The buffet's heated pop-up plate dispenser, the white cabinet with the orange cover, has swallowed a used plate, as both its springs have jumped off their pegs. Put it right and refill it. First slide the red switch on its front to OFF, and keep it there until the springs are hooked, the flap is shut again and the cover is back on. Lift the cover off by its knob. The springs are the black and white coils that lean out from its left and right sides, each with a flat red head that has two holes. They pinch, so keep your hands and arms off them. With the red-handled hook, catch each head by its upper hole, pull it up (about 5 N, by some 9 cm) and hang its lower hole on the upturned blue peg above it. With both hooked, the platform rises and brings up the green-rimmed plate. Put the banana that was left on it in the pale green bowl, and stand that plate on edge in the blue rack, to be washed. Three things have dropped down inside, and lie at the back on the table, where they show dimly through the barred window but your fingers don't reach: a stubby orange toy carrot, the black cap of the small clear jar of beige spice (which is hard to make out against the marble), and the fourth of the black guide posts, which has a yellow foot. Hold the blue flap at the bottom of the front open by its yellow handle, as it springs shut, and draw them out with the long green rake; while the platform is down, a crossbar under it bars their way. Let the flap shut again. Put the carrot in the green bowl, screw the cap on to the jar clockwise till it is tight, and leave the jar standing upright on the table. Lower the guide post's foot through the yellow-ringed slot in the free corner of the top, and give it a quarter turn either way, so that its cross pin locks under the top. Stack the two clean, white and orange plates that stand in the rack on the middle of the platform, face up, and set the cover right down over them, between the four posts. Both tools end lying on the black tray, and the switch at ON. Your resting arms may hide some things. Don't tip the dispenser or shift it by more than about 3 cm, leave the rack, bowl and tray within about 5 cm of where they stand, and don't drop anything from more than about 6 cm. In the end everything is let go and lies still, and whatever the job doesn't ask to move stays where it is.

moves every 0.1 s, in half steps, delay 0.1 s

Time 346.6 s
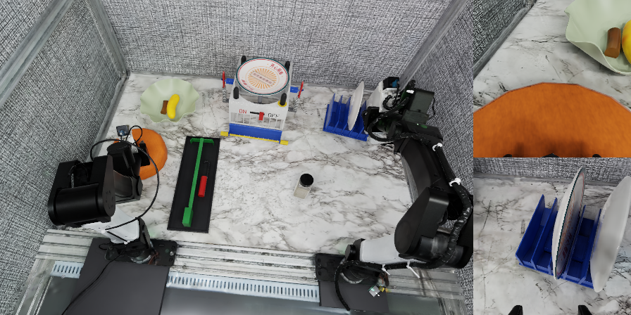C559 R605666390497562578600507499037 L413701384481542589598501520050

R494516519500496518500
R494518527501496512500
R496514526503498508500
R498502526506498503500
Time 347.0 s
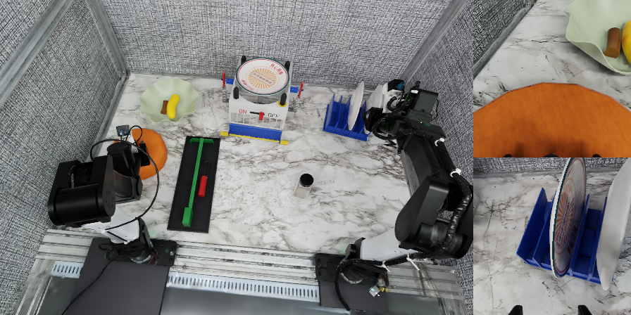C559 R605672392491565576599515498037 L413701384481542589598501520050

R498494526508498501500
R500490524508498501500
R500494524508498501500
R500496522508498501500
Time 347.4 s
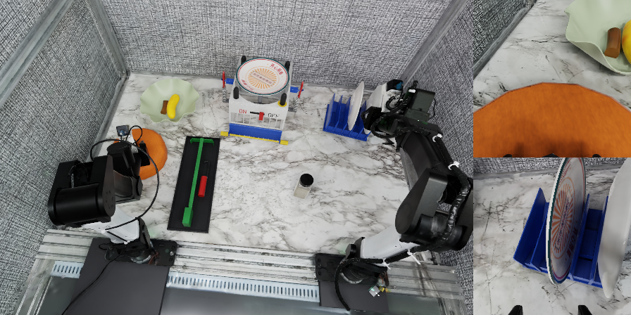C559 R606673395491564576599517497037 L413701384481542589598501520050

R500496518506498501500
R499492514506498499500
R499488512508498499500
R497486510508498499500
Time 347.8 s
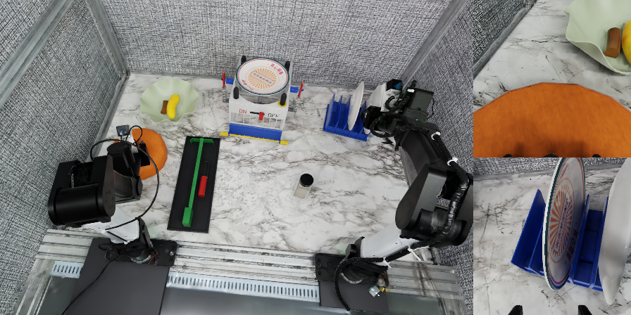C559 R606674396491564576598518497037 L413701384481542589598501520050

R499488508508498499500
R499490506506496497500
R497490506506496497500
R496492504
